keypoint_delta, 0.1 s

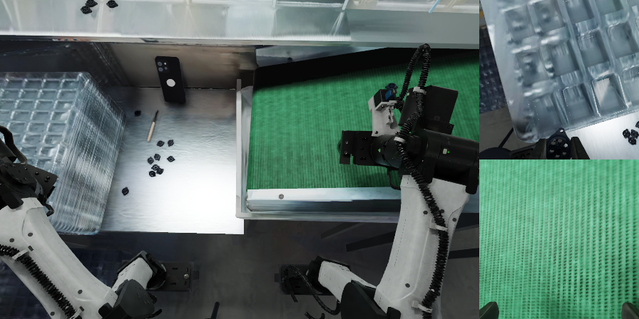R 278 532 262, 1 87 49, 100 1 -3, 94. L -426 535 144, -51 85 13, 28 2 96, 19. Camera 843, 1 92 40, 100 -1 0

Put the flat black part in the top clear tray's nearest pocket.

R500500500 L494494492487494491495496514
